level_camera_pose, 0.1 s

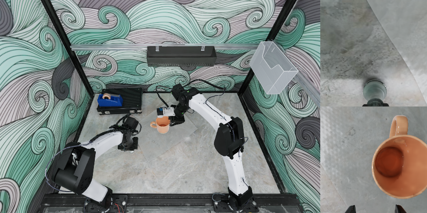R 52 733 507, -38 93 2, -10 -6 99, 37. L -177 829 397, -1 98 19, 100 1 0, 15. Camera 876, -1 76 64, 100 1 0
R513683377462593502490494599037 L456707349499598519600501500015

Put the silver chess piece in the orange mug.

R530680373462592508516498599038 L458694352500598520600501497000
